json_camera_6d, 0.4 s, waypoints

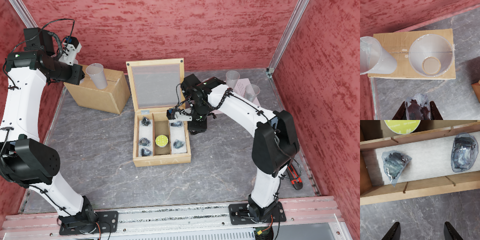R 52 30 818, -16 51 84, 5 -85 52, 47. L -372 -166 749, 6 -11 99, 97 25 -3, 25. Camera 821, -1 -55 -83
{"right": {"position": [0.052, 0.030, 0.818], "rotation": [-0.985, -0.129, -0.113, 0.051, -0.850, 0.525], "gripper": 0.047}, "left": {"position": [-0.372, -0.166, 0.749], "rotation": [0.243, -0.963, -0.118, 0.968, 0.249, -0.035], "gripper": 0.025}}

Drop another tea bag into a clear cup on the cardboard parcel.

{"right": {"position": [0.026, 0.057, 0.810], "rotation": [-0.996, 0.009, -0.092, -0.059, -0.831, 0.553], "gripper": 0.050}, "left": {"position": [-0.417, -0.218, 0.747], "rotation": [0.003, -0.963, -0.269, 0.997, -0.018, 0.074], "gripper": 0.000}}
